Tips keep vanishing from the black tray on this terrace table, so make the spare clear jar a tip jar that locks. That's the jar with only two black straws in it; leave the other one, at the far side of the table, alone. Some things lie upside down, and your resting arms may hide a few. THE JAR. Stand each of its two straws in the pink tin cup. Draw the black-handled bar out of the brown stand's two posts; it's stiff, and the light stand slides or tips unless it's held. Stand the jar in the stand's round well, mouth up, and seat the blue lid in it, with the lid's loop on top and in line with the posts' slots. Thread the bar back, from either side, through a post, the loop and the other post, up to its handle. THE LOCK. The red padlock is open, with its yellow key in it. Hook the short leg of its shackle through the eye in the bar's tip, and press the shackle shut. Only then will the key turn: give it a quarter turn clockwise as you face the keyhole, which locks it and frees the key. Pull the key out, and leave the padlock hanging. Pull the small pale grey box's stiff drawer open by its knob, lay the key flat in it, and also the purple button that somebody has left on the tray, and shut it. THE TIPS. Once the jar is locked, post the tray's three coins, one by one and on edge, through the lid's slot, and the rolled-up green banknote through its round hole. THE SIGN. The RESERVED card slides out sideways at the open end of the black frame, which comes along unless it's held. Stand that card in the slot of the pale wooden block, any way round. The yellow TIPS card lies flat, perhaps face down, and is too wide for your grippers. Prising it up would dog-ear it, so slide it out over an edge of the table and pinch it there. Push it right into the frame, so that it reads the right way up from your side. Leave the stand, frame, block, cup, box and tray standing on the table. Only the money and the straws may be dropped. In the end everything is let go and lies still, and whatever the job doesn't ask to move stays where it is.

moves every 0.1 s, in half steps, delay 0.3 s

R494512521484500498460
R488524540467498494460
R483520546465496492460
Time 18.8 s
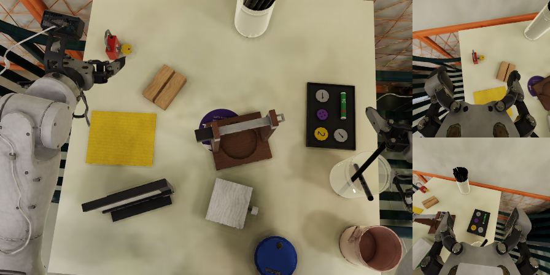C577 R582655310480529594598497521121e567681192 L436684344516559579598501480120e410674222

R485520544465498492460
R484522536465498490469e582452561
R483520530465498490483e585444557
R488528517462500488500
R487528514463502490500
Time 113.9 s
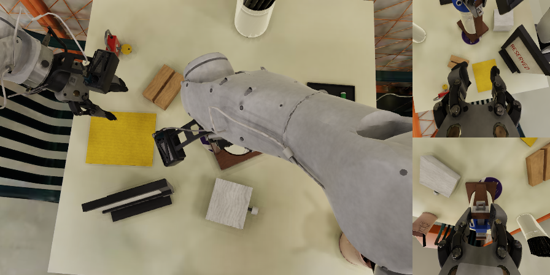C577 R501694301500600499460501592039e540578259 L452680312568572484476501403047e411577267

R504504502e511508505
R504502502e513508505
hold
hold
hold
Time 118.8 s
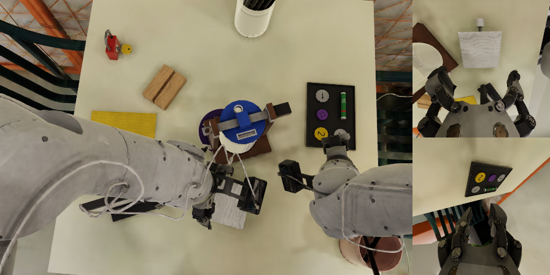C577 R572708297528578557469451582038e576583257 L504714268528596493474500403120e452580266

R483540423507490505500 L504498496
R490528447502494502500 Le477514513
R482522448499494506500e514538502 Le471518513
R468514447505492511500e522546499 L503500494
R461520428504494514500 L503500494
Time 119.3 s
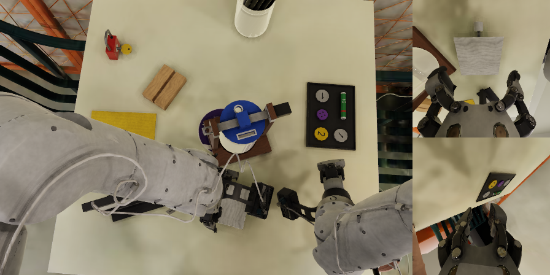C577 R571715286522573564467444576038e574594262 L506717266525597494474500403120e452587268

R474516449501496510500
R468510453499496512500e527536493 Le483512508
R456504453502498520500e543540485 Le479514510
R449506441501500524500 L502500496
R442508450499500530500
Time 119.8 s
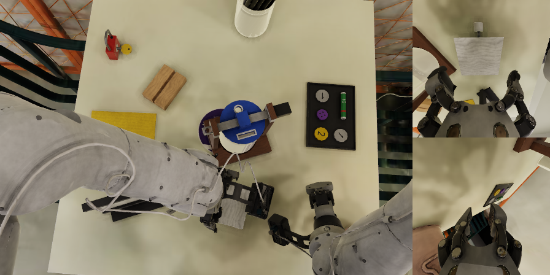C577 R563719273511572568468438571038e575605263 L506717266525597494474500403120e448589270

R435508459498500534500e555542472
R459506475497502523500e566530462
R463504480497506525500 Le487510506
R446502482498506534500 Le485512506
R462504484499504522500e546530462
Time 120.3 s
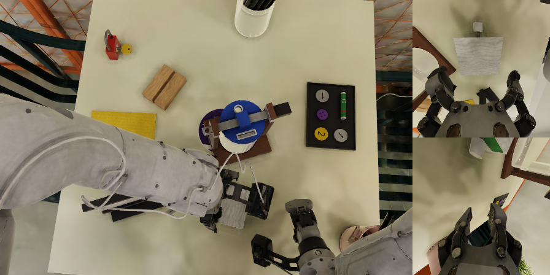C577 R549720263493572569483430570038e584615259 L506717266525597493474500403120e446590271

R468504488498504518500e553530456
R464502488497506525500
R462500488499504522500
R479502492499502512500e534522462
R481502494497502510500e543522451
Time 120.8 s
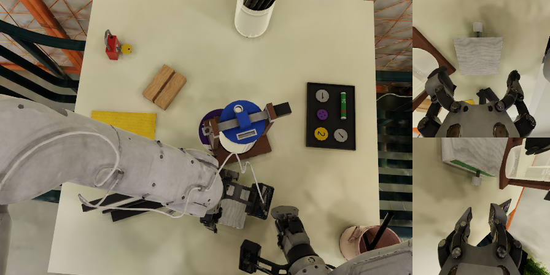C577 R539720260481570569499430571038e595621251 L506717266525597493474500403120e444592272

R485502496497506512500
R483502494499504512500 Le490508503
R485502494499502510500e524520463 Le490508503
R487502493499500510500e533520454
R491502495499504510500
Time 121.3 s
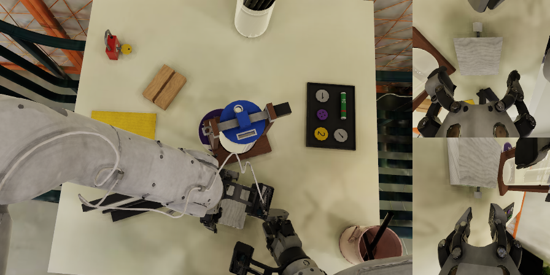C577 R532720258472567569512431572038e602627243 L506717266525597493474500403120e444592272

R489502495499502508500
R487500495499502506500e518516466
R494502497e518514466
hold
hold
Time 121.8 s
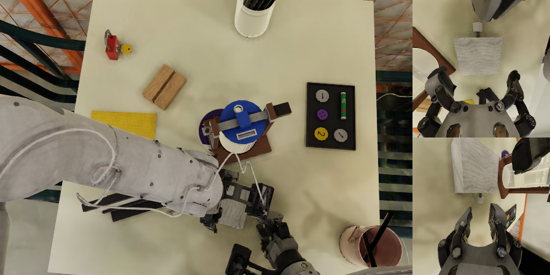C577 R528720257467564569518433572038e606630237 L506717266525597493474500403120e443593273

hold
hold
R493510513 L504518500
R489520523 L508536499
R483524530e497522490 L510544499
R483524528e500526484 L510544501
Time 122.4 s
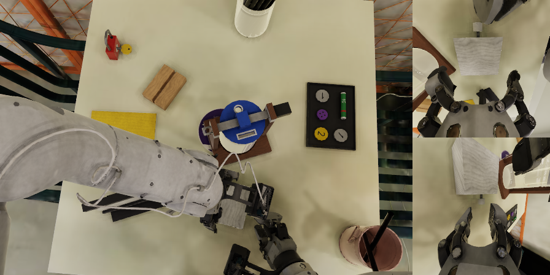C577 R528721257467565569519433572038e607632233 L506718266525597493474500403120e443594273

R494516517498502500462 L506528501500500500460e498534504
R496506504500500500462 L500512500500500500460e490520503
R496500500500498502475 L500502500500498500460
R496500498500498502482 L502502500500500500460
R496498498500498500482 L502502500500500500460
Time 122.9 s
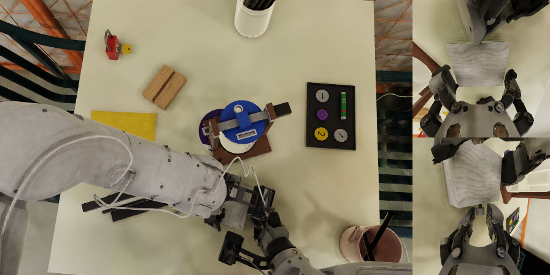C577 R525725263467565569519433572022e606636232 L508726266525597493474500403109e445601273

R496498498500498500482
R504498496
R511498495
R531498488
R543498485e538482441
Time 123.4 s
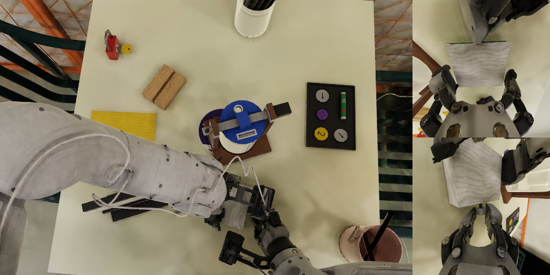C577 R525726263467565569519433572019e606636232 L508726266525597493474500403109e444601273

R535500488e532488444
R529500491 Le490510503
R527500491 Le488510503
R525500491
R521500492
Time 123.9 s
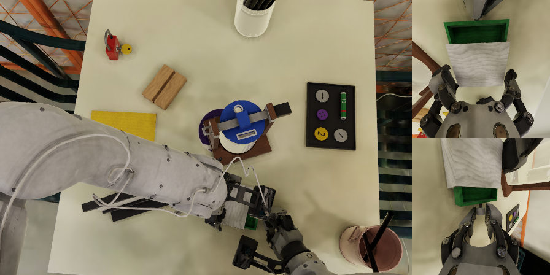C577 R533725261466564569518433572019e613633223 L508726266525597493474500403109e444602273

R517500492
R511500495
R509500495e507498477 L496502502
R511500495e509496473 L496502502
R513500494 L496502502
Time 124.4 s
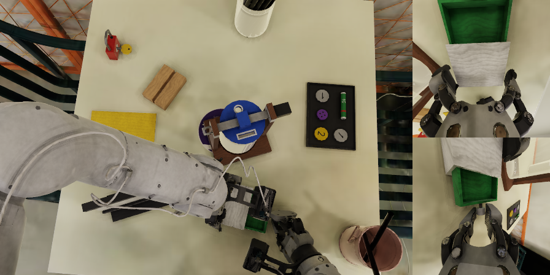C577 R538725259466564569519433572019e616630217 L508726265525597493474500404109e443603274

R511500495 L496502502
R506500495 L496502502
L496502502
L496502502
L496502502
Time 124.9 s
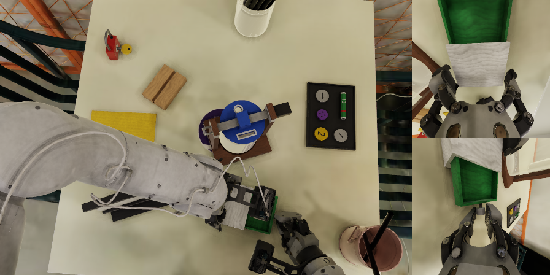C577 R541725259466564569519433572019e617629213 L508726265525597493474500403109e443603274

L496502502
L496502502
L496502502
L496502502
L496502502
L496502502
L496502502
L496502502
L496502502
L496502502500500500514
L496502504500500500512
L496502504500498500511
R500500504
R500500504
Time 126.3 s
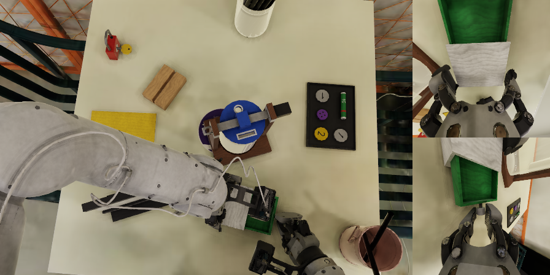C577 R541725258466564569519433572019e617628213 L508726265525597493474500404113e443603274

R500500504
R500500504
R500500504500500500518 L492472503
R500500504500500500518 L484444504
R507486491502500500515 L499424510499496494500
R516474478 L513424511499490488500
R518470468 L517426512498488486500e446472500
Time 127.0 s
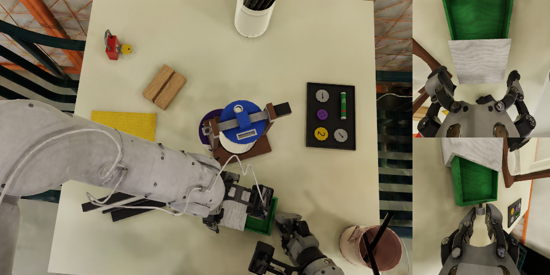C577 R541726258466565568519434573020e617628213 L507725266525597493475499403119e442602274

R497444490512500501464 L526412519498484480460e434476500
R473418511526498501464 L537396526497478474460
R457436531524492501477 L534408534499478476460
R452470538514490500500 L528428537502482480460
R448476552514488498500 L524436537502484482460
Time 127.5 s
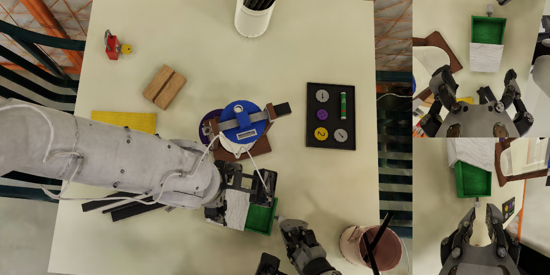C577 R541716255465560572518429568013e619624205 L510703270537593495487500401099e429591274

R468484534510490499500e492516521 L515460522501490490470
R468484534510492497500e492514519 L510468531503488490485e472508499
R458486539507492495500 L511464545502484486495e464514498
R441478549510488497500 L512458555502480482500
R465484532506492499500 L508474533501488490500
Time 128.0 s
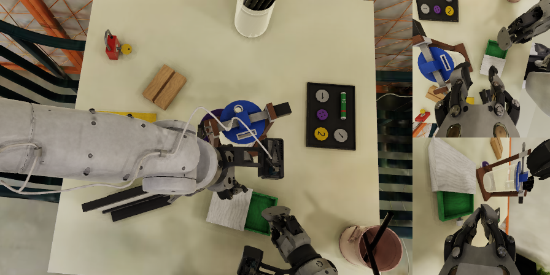C577 R531708263459551576513421560000e618627211 L516688277551586501501501400039e420587272

R467482532506494497500 L498484538501488490500
R456478537505492493500 L494486553503482488500
R441468545507488495500 L488484570504478485500
R443462543507488495500 L483490566502478486500
R445460543507490493500 L478494567503476488500e463532496
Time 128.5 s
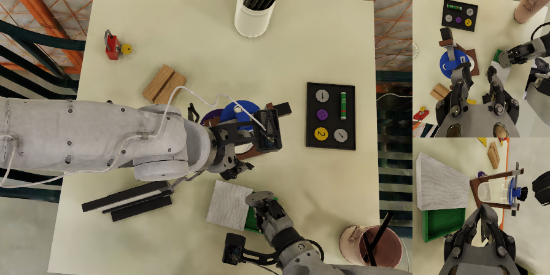C577 R522706270456550575505418557000e614631220 L517682287559580509513501401034e413589272

R442458541507490493500 L475498565503476488500e465536496
R442452537507490493500e472506539 L475502563503478488500
R448448536507492491500e474502535 L471504564505478487500
R450446534505492491500 L467506564505476489500
R452444542505492489500 L461516561505476489500
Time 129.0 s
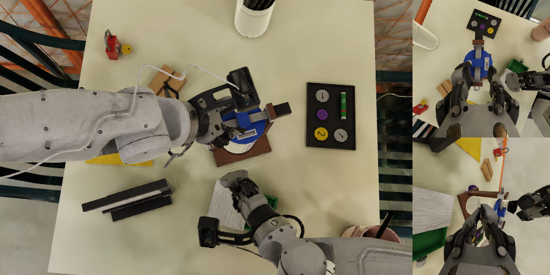C577 R506697281452550572493416553000e607632234 L512679306565571526536501407034e404596270

R459444549507492489500 L458522557505476489500
R464446554507494489500 L454526556503476492500
R480466535505498493500 L471516531502486496500e483530494
R485474542505498493500 L469520528502486496500e481532492
R486482556503498488500 L462526535505482493500
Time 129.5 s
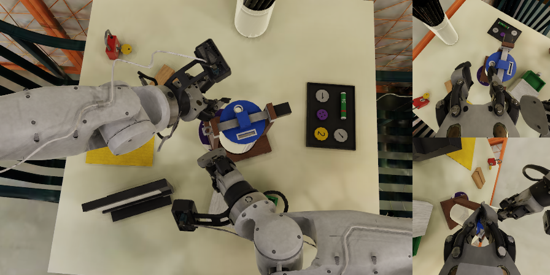C577 R495686290452553570480416551000e600629244 L503682322565563543555501416034e398602269

R482470575504498485500 L449534544505478493500
R488476550503498492500e482494516 L467524526502486496500
R495484525e496506502 L463526524502486496500
R500498504 L455530531506482495500
R502500504 L442540537506478495500
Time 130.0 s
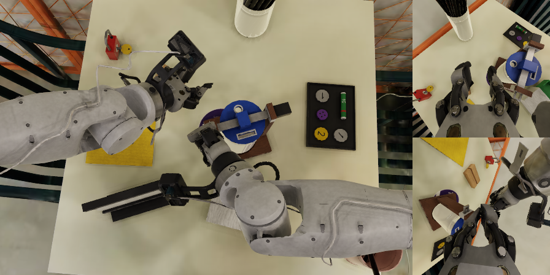C577 R491681301456557569471418549000e594625251 L494687330561558554566501425034e394609267

R502498504 L464528520502486498500
R502498504 L462528518502486498500
R502498504 L455530527506482495500e486538485
R502498504 L439540531504478496500e486546482
R502498504 L462526518502486496500
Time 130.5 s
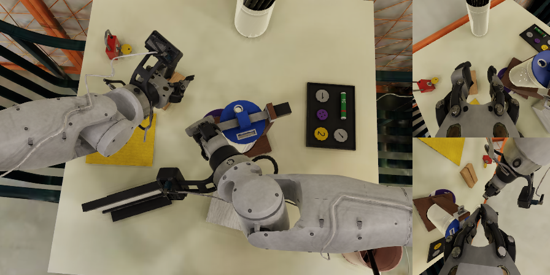C577 R490680303456557570470418548000e594626251 L483695337554554565577500436034e392615265

L462522518504486498500
L451526526506480497500
L437536527506478497500
L462524517504486498500
L458522517504484498500
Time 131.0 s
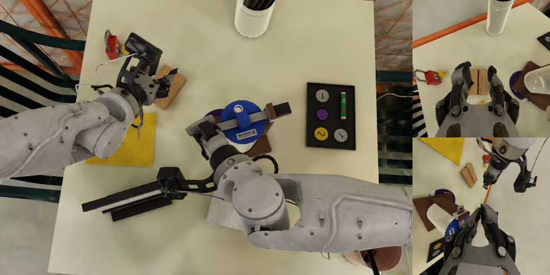C577 R491680303456556570471417548000e594626251 L471702344545549575586500449034e390623262

L448524522506480497500
L436534523506478497500
L459522515504486498500e496530484
L459520513504486500500e498530484
L446522518506480497500
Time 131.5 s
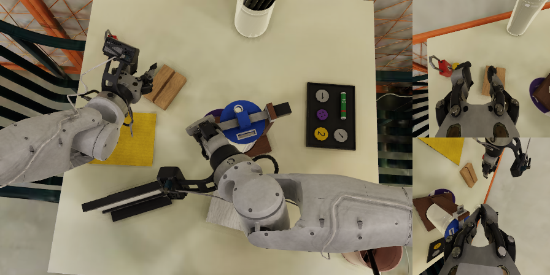C577 R491679304456556570471417548000e594626251 L459708348534545583593500462034e389628260

L436528519506478497500
L459518513504486500500
L467514512504488500500
L469510514504488498500
L469512510502488500500
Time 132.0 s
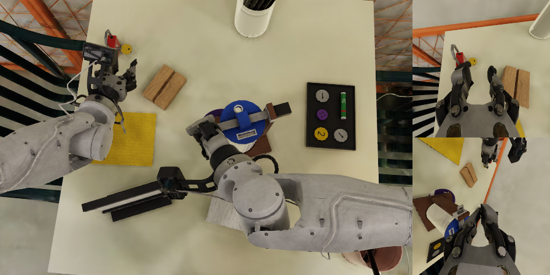C577 R491679304456556570471417548000e594626251 L444714353519540589598500479034e389636256

L477506509504490500500
L483504508504494500500
L485506506502494500500
L489504505
L491504505502496498500
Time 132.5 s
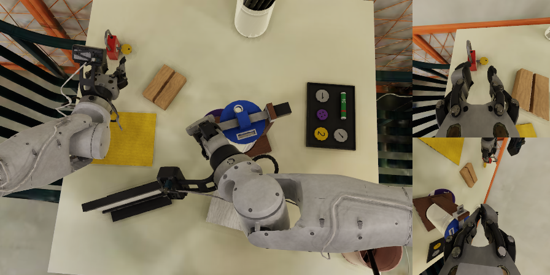C577 R491679304456556570471417548000e594626251 L437717355511538592599500488034e390639255

L489502507
L491504505502496498500
L494500505
hold
hold
